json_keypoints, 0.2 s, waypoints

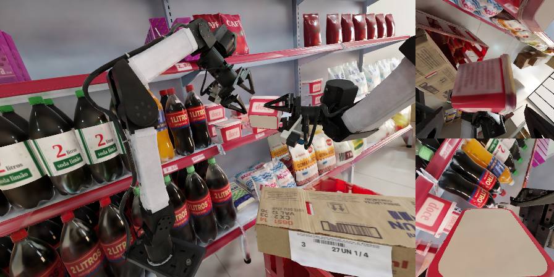R 365 61 693, -7 99 14, -56 -15 82, 77. L 341 118 750, 44 -41 -80, 84 -12 53, 92. Camera -210 -28 813, 83 48 -28, 45 -88 -19
{"right": {"points": [374.1, -57.5, 676.5, 392.5, 68.5, 653.5, 338.5, 53.6, 732.4]}, "left": {"points": [288.2, 167.0, 846.3, 388.0, 111.1, 779.8, 293.9, 124.4, 721.1]}}

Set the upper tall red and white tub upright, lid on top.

{"right": {"points": [381.3, -59.5, 637.5, 394.3, 63.5, 617.9, 359.9, 56.3, 680.1]}, "left": {"points": [294.6, 158.6, 828.6, 390.4, 103.4, 755.8, 293.1, 117.9, 702.7]}}
